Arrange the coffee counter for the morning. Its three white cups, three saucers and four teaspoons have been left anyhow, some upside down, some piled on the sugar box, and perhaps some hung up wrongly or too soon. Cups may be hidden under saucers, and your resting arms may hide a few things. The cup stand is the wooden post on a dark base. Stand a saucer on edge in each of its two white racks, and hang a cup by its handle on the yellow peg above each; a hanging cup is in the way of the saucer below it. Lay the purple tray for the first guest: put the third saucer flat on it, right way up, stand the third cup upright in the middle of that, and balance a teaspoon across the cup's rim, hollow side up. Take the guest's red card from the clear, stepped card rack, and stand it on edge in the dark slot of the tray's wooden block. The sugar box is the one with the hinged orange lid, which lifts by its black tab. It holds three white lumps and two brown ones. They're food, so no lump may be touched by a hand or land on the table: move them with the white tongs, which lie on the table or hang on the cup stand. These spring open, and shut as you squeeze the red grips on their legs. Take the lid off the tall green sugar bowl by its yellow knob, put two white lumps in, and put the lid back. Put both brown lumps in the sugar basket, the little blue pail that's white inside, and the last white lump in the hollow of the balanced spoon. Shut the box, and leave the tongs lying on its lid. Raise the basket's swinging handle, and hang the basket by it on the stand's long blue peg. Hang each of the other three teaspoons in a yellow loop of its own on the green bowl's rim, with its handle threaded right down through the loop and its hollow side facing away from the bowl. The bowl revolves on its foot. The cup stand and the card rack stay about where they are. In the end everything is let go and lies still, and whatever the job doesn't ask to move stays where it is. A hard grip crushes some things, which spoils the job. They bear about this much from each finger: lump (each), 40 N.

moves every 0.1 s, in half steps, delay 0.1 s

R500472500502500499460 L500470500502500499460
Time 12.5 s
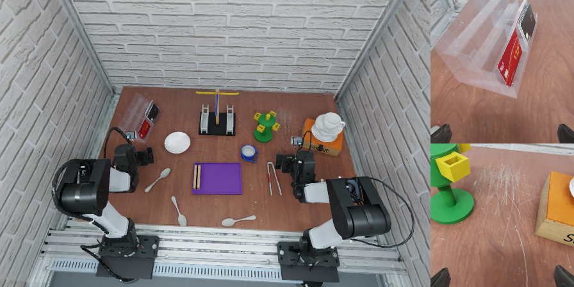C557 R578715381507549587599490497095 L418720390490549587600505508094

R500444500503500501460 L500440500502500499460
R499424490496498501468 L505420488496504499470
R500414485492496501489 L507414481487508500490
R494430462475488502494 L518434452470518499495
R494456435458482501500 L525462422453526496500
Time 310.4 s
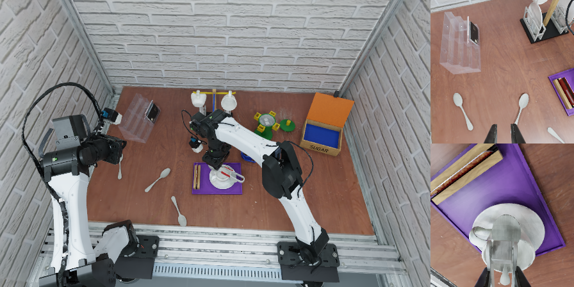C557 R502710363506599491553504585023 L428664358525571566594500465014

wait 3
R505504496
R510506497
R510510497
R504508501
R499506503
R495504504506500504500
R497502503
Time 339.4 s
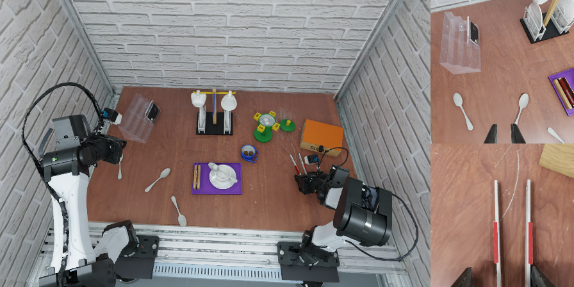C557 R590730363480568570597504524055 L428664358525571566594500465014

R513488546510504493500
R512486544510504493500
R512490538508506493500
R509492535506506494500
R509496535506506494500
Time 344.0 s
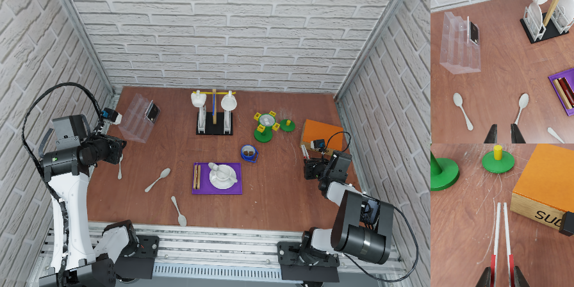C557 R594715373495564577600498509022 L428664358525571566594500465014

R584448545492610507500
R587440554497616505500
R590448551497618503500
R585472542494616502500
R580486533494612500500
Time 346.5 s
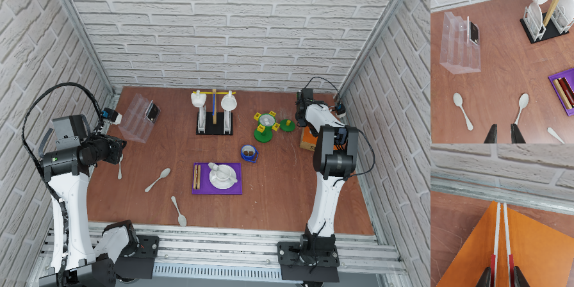C557 R618710403574566513518499402022 L428664358525571566594500465014

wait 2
R498510501
R497520499502498499500
R497526499
R498530494
R500530494
R499530496
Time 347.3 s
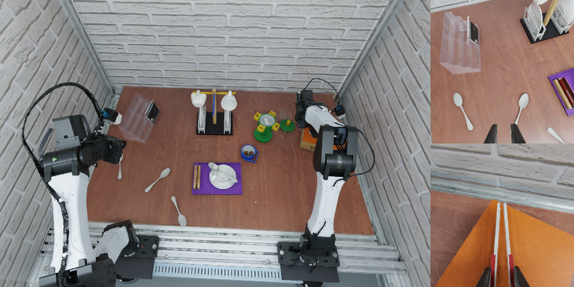C557 R618712403574566514518501402022 L428664358525571566594500465014

R499528496
R499528496
R500532494
R499530492
R499526492
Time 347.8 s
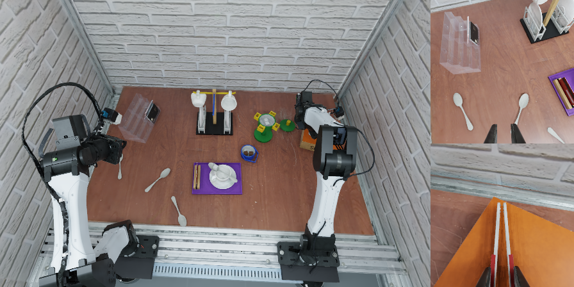C557 R618714404574566515518502402022 L428664358525571566594500465014

R498522492
R498520494
R499520492
R499520492
R500518494
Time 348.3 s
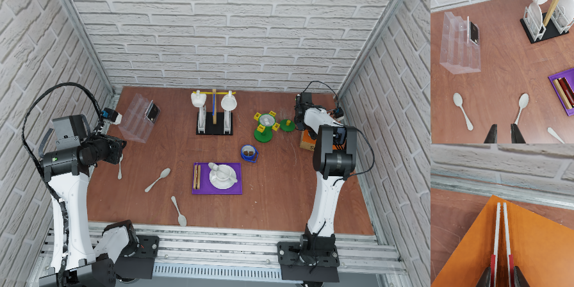C557 R618715403574566515518502402022 L428664358525571566594500465014

R499510498
R500504500500498500532
R500500500500498500532
R499500498498498501519
hold
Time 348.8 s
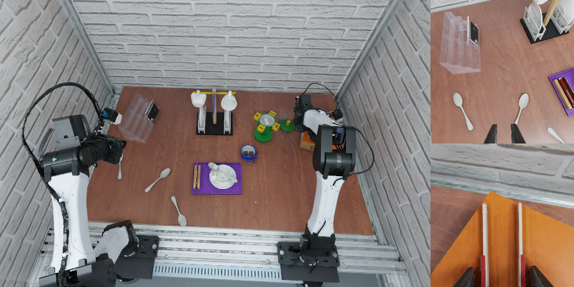C557 R618717403574565515519501402052 L428664358525571566594500465014

R497500497
R497500497
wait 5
R491492497
R482486495
R471476488
R460466488501502502500
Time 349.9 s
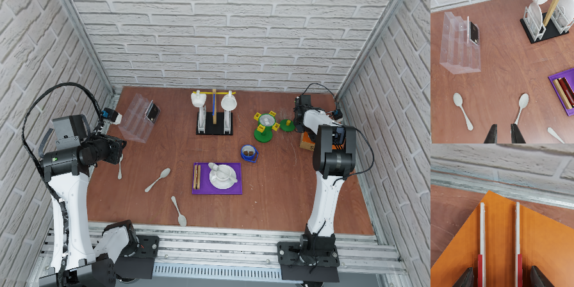C557 R618717402574565514519499402053 L428664358525571566594500465014

R443452493501496504500
R431438501506494506500
R433434532505464509500
R435432561504438511500
R440440570499416515500
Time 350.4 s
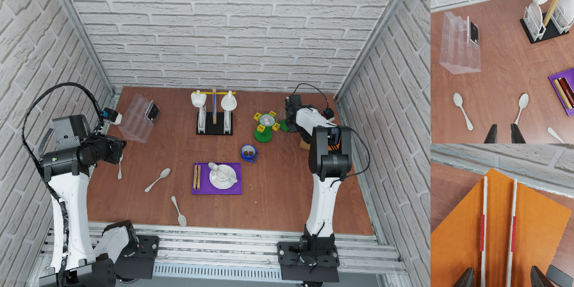C557 R607713400571569515528492404053 L428664358525571566594500465014

R437454573492402515500
R431472573491394518495
R425480573491388518495
R420492570492386520492
R419496568494386521492
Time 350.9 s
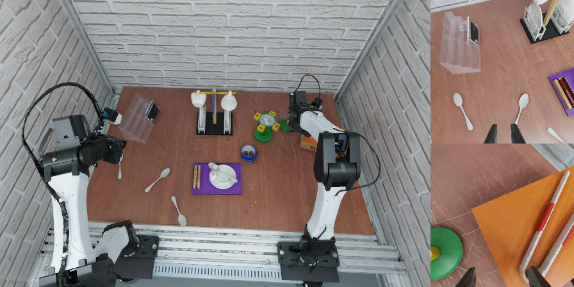C557 R597712408545581538576488436048 L428664358525571566594500465014

R422502565496394520492
R425506562498402520495
R445504564503426516500
R461504563506448513500
R477496547507468510500
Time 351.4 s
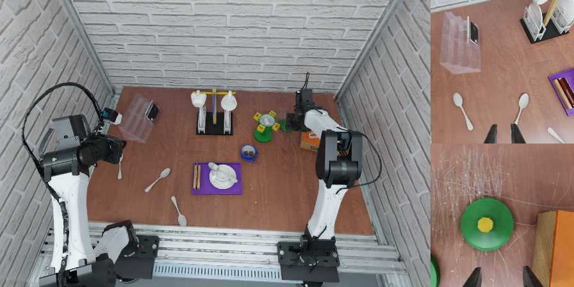C557 R587717416511589545599495485039 L428664358525571566594500465014

R484488537509480508500
R491482532510488505500
R493480532512492505500
R496480533512496505500
R498482532512496505500
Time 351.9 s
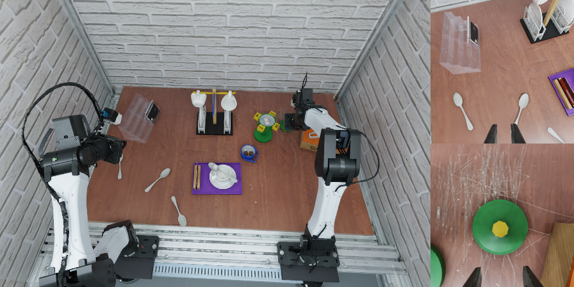C557 R585718417505590544600497495039 L428664358525571566594500465014

R498484528511498503500
R500490521509498501500
R500494515506500500500
R499496511
R500496506
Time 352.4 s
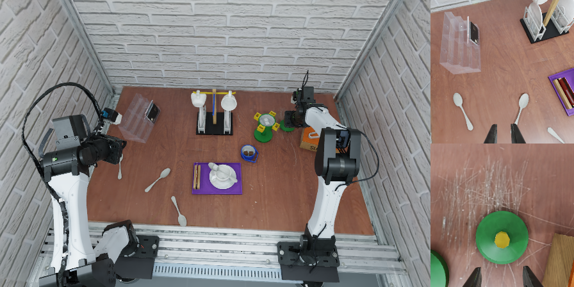C557 R585717420503588547600498496039 L428664358525571566594500465014

R501496504
hold
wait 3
R501514510
R500526521
R502526518
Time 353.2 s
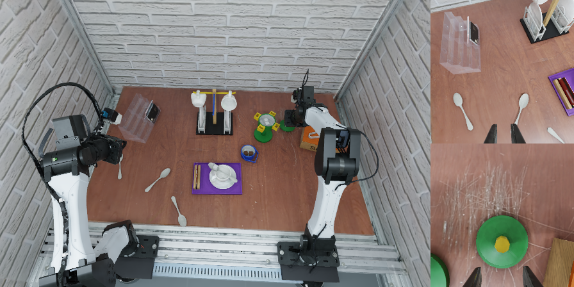C557 R585717422503587549600498496039 L428664358525571566594500465014

R500530515
R500524513
R500516515
R500516515
R501516510
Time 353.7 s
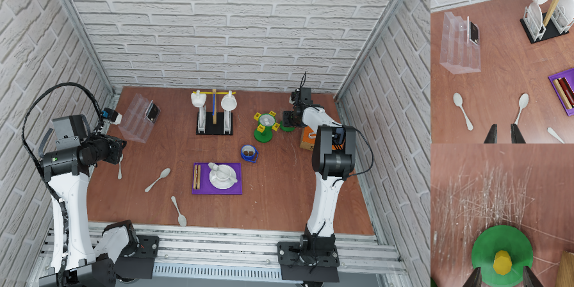C557 R585722425503588548600498496039 L428664358525571566594500465014

R499516511
R501512508
R501512508
R501512508
R501510508
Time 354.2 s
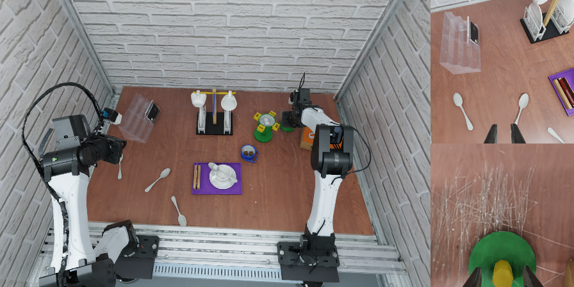C557 R585725427503588548600498496039 L428664358525571566594500465014

R499508504
R501506502
hold
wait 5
R500500500498500501494
R500500500498500501494
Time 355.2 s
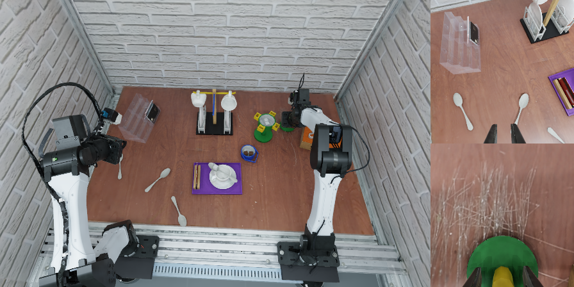C557 R585726428503587548600498496038 L428664358525571566594500465014

R499500498498500501488
R500502494498500501488
R500502494498500501488
R500502494498500501488
R500502494498500501489
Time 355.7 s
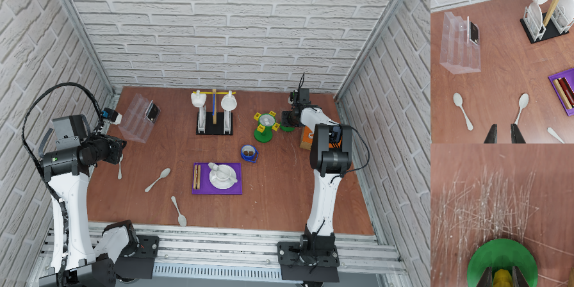C557 R585726428503587549600498496021 L428664358525571566594500465014

R500502494498500501490
R500502494498500501494
R500502494498500501494
R500502494498500501494
R500502494498500501504
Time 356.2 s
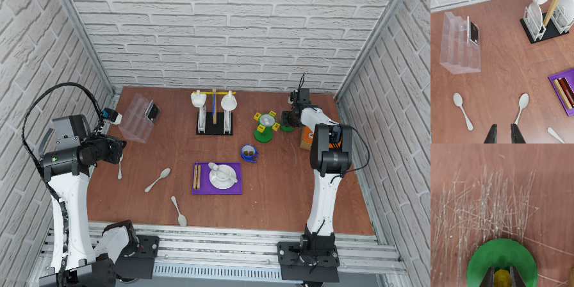C557 R585726428503587549600498496017 L428664358525571566594500465014

R500502494
R500502494
R500502494
R500502494
R500502494
R500504494
R500504494
R500502494
R501504496
R501504496
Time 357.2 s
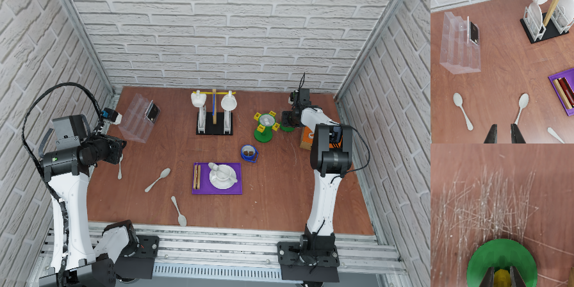C557 R585726428503587549600499496017 L428664358525571566594500465014

R501502496
R501490496
R501478496
R499454492496500499500
R498428492496500501500
R488400483500486500500
R480374477506474500500
R472350473515462500500
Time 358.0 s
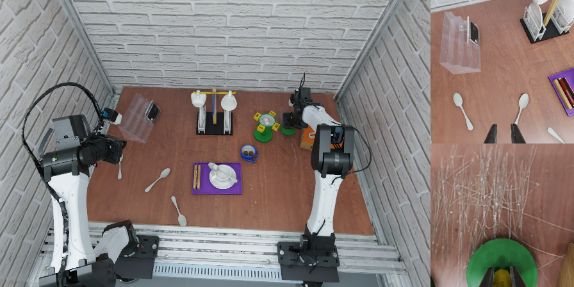C557 R585723421501592539600499498017 L428664358525571566594500465014

R467344471518458498500
R457366472518458498500
R451394472515460500500
R431418482511460501500
R415426492508462499500
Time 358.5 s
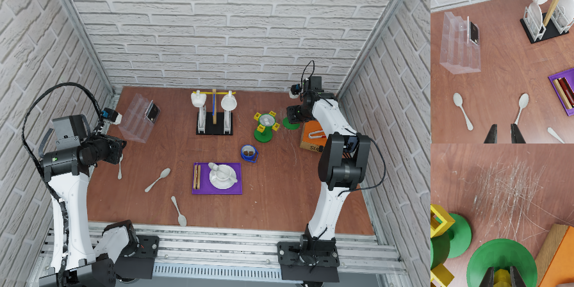C557 R580702414492591542598500518017 L428664358525571566594500465014

R391424506513460500500
R376412521520460502500
R381414534524462503500
R396424536524468503500
R431460535520478502500
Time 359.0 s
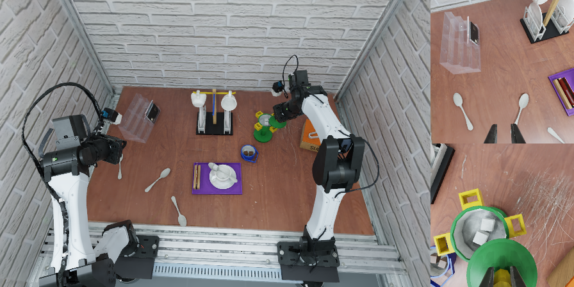C557 R562693411483591538592501539017 L428664358525571566594500465014

R457498531516486503500
R474508529511492503500
R479506532513494502500
R480490536515494501500
R480488536516494503500
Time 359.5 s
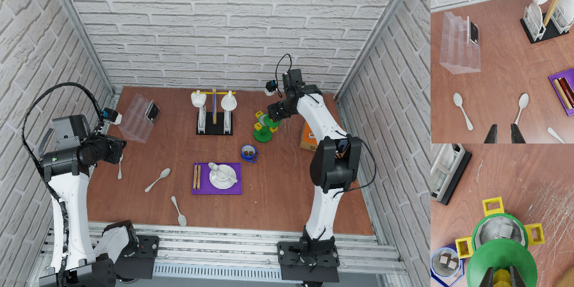C557 R558693411481590538590501543017 L428664358525571566594500465014

R479488534515494501500
R479488534515494501500
R481488531513494502500
R485488526511496503500
R492484521509498501500
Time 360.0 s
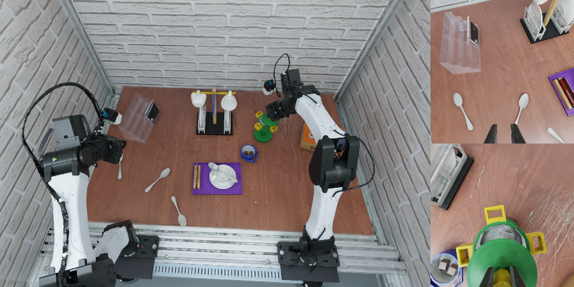C557 R556694413480589540589500545017 L428664358525571566594500465014

R497482516509500501500
R497484509506500500500
R498494501
R499496498
R501498497
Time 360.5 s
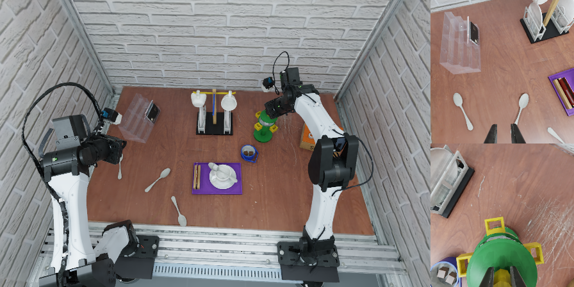C557 R555692416479587544589498546017 L428664358525571566594500465014

R503498497
R503498497
R503498497
R503498497
R501498497
R501498497
R503498497
R503498497
R500508500
R500518500
R498524501502500499500
R498524501
R496522501
R496514506
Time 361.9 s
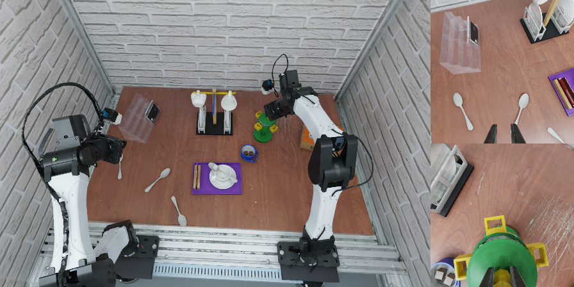C557 R555695416479588543589499546017 L428664358525571566594500465014

R495518504
R496518501
R498520501
R500520500
R500518500
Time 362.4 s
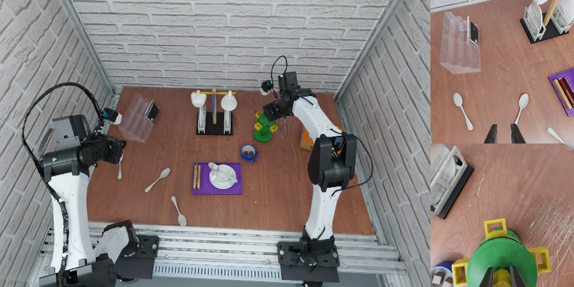C557 R554697416479587544589498546017 L428664358525571566594500465014

R499514498
R500510500
R500510500
R499510498
R499510498
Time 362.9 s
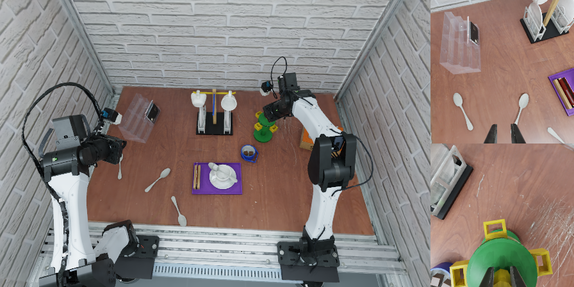C557 R554698417479587545589498546017 L428664358525571566594500465014

R499510498
R499504498
R500502500501500502518
R500500500501500502518
R500498500501500502512
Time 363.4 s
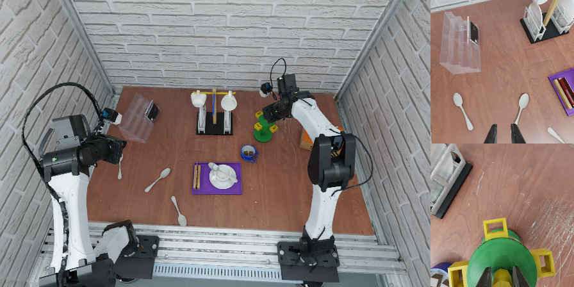C557 R554699416479587544589498546027 L428664358525571566594500465014

hold
hold
hold
hold
hold
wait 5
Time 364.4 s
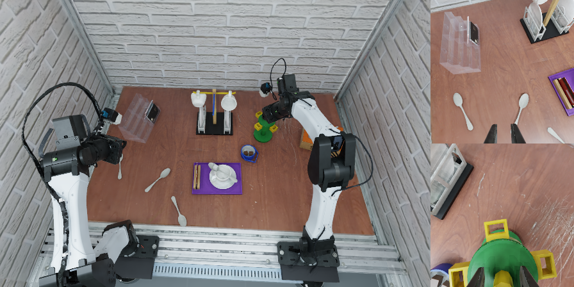C557 R554699417478587545589498547034 L428664358525571566594500465014

R504488492
R506480487
R510468478
R511462469496500499500
R515458462495500497500
R519456460493500498500
R509480455489504493500
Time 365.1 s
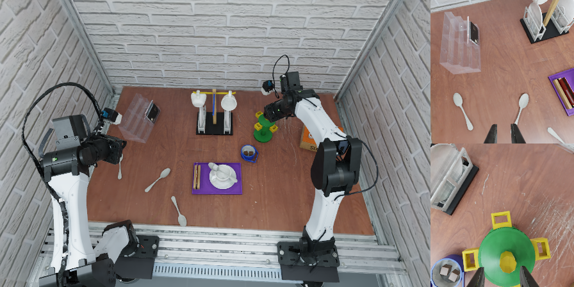C557 R554692412478586545588498547034 L428664358525571566594500465014

R499504450484506490500
R478538438477508486500
R462570422469508483500
R451588413462508481540
R453592414462508479540
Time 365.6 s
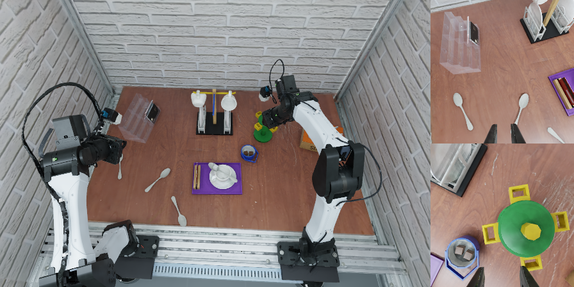C557 R550694402482591536589500545042 L428664358525571566594500465014

R458596417459508476534
R460610416454508475513
R467610431456504474507
R477610442459502476500
R497580463470502480500
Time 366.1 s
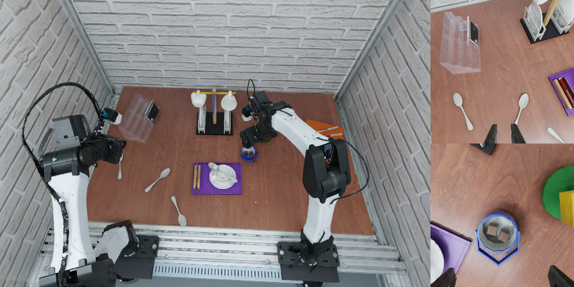C557 R538708388490598516589502545084 L428664358525571566594500465014

R510550478482502485500
R513530487489502487500
R513528489490500489500
R513528489490500489500
R511528488490500489500
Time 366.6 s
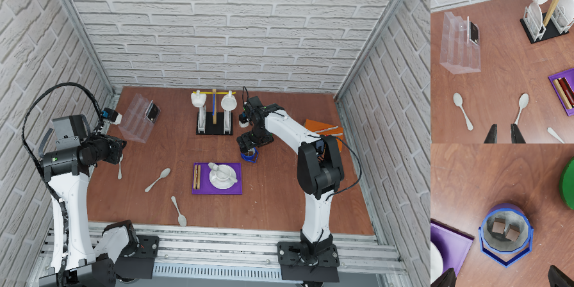C557 R537713385493599511590502544084 L428664358525571566594500465014

R510526491491500490500
R506520492493500492500
R503508495
hold
R499496503
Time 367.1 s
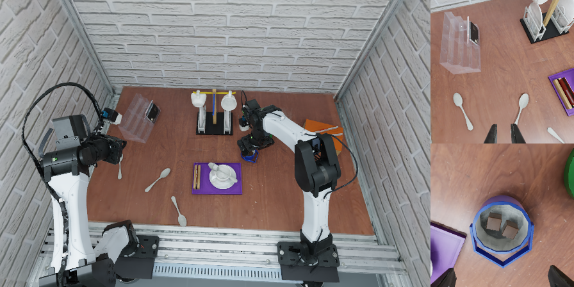C557 R538717384498600506590499544084 L428664358525571566594500465014

R499496503
R497496503
R497496503
R499496503
R499496503
R499496503
R499496503
R497496503
R498512507
R497526511500498500500
R497528509
R499538509
R498538507
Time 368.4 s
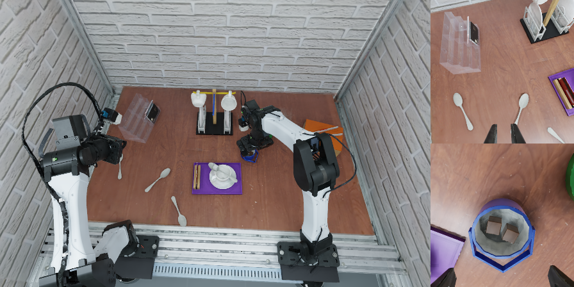C557 R538718384498600506590499544084 L428664358525571566594500465014

R499534504
R501538502
R503540497
R504544494
R504544492
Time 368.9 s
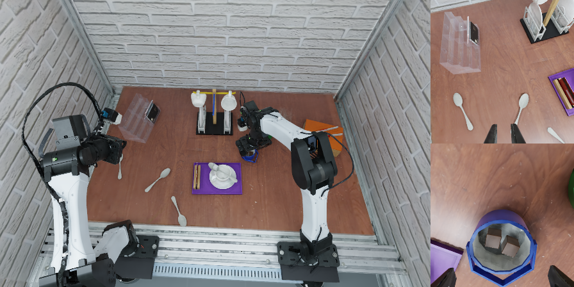C557 R537721386497600508590499544084 L428664358525571566594500465014

R504542492
R504538492
R506532492
R506528492
R505524490
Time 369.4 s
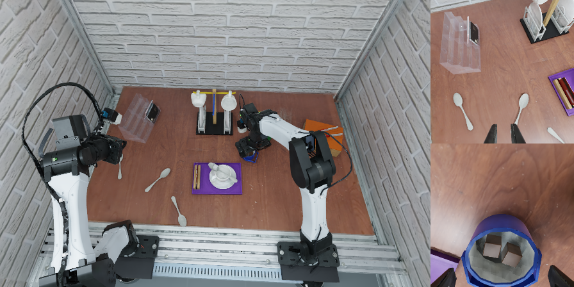C557 R537724387497600508590499544084 L428664358525571566594500465014

R507524489
R506524487
R506524487
R505522490
R503514495
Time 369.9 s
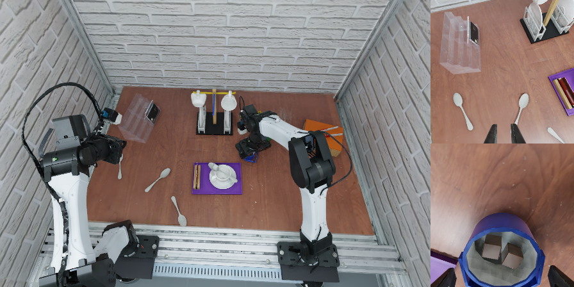C557 R538726386498600507590499544084 L428664358525571566594500465014

R502504499500498500495
R501500502501498502495
R501498502501500502490
R500498500501500502490
R500498500500500500490
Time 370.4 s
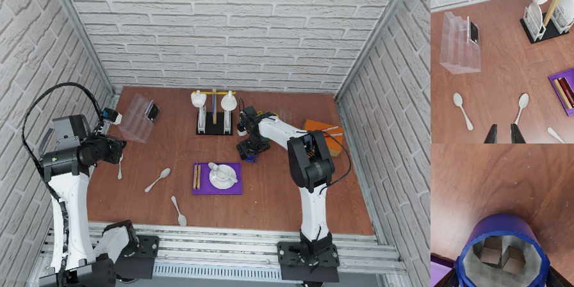C557 R538727385498600506589499545075 L428664358525571566594500465014

R499498498498500501490
R500496500500500500490
R500496500500500500490
R500496500500500500495
R500496500500500500495
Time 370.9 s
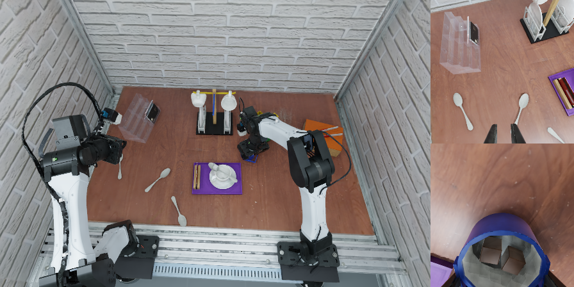C557 R538727385498600506589499545067 L428664358525571566594500465014

R500496500500500500495
R500496500500500500505
hold
hold
hold
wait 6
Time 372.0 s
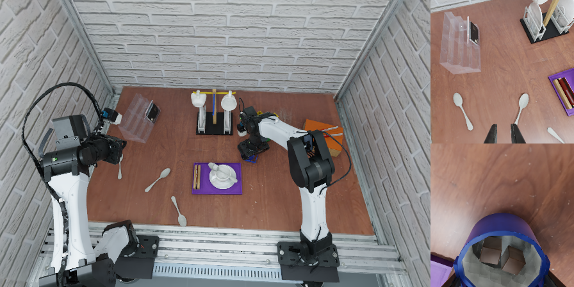C557 R538727385499600506589499545067 L428664358525571566594500465014

R499496503
R497496503
R497498503
R499486503
R499474504
R500450500501502502500
R503430495498502501500
R504418494501510502500
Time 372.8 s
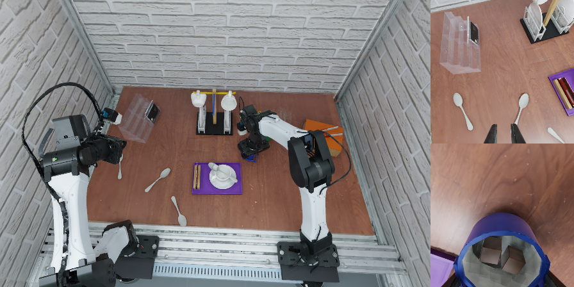C557 R538725385499600505589499545067 L428664358525571566594500465014

R505412496503520503500
R515432487503548503500
R525454479504570505500
R540478466501596504500
R553492456499612504500
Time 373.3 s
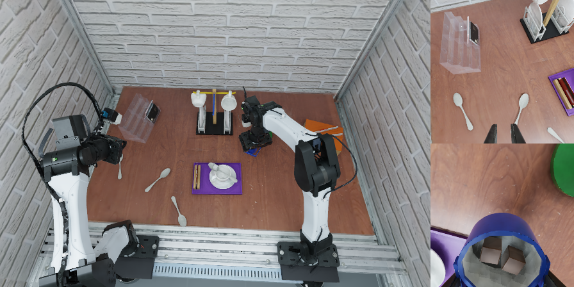C557 R539713384498600506596500527067 L428664358525571566594500465014

R561500455499622503500
R562502459503626501500
R558502465504620501500
R555504468506614500500
R549508476506594500500
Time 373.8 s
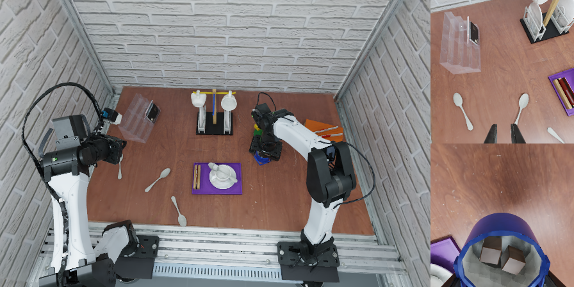C557 R549712372501600503592500460067 L428664358525571566594500465014

R543510482508576499500
R532526488506550498500
R526542490505532496500
R520536496504520494500
R515522501504514494500
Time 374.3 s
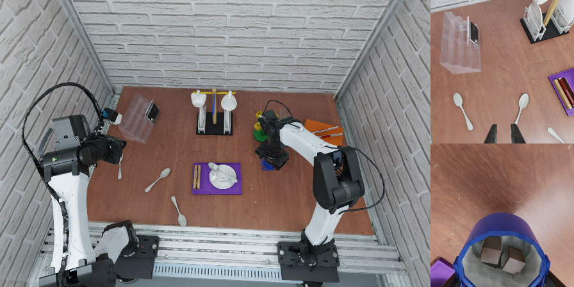C557 R554716366502600502572500430067 L428664358525571566594500465014

R511508509507510496500
R513508506504506494500
R514508504504506494500
R513508502503504495500
R513508500503504495500
